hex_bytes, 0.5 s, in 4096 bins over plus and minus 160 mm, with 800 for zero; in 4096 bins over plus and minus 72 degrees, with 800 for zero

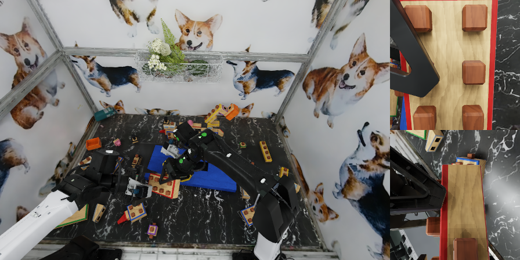R -90 593 271, -66 69 -30, 59 72 38, 44. L -147 613 265, 78 59 22, -16 52 -84, 85. Camera 803, 2 76 65, 100 -2 0

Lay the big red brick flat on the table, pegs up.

8008008008058027FFFFF8008008A580B7FB7FD14A
